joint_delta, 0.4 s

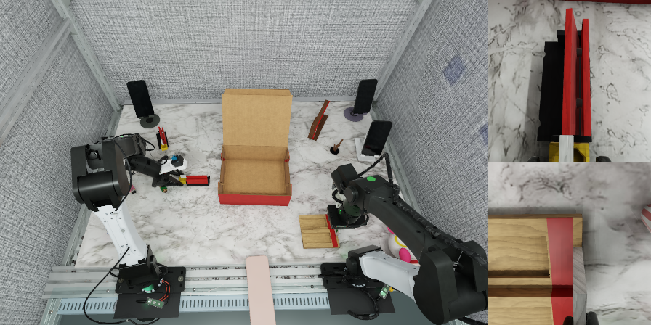R joints 13 63 36 -64 -1 13, 138 -272 51, -2 0 -100, 0 -100 0, 6. L joints 11 117 71 -55 44 105, 334 252 27, 1 -71 -71, -100 0 -1, 34. Camera -144 30 856, 55 -1 -84, -2 -100 0

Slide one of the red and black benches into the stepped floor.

R501498499507503501494 L495506500501500497499
